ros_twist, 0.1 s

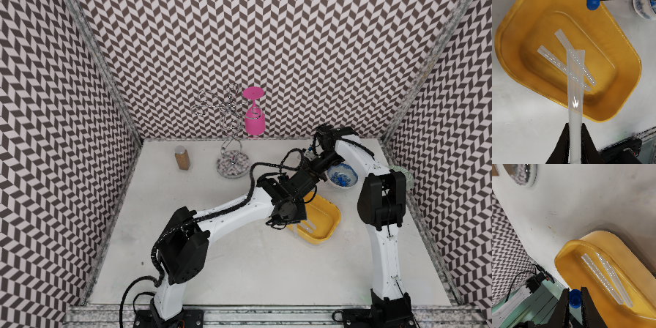R 418 -107 111, -19 64 -75, -5 -77 -64, 14. L 273 -75 125, 22 -34 -92, -2 -94 34, 13. Camera -111 68 878, 63 1 -78, 0 -100 -1

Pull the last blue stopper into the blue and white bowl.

right_twist: {linear: {x: -0.022, y: -0.121, z: 0.050}, angular: {x: -0.35, y: -0.40, z: -0.03}}
right_gripper: {position: 0.000}
left_twist: {linear: {x: 0.042, y: -0.047, z: 0.017}, angular: {x: -0.06, y: 0.03, z: 0.41}}
left_gripper: {position: 0.000}
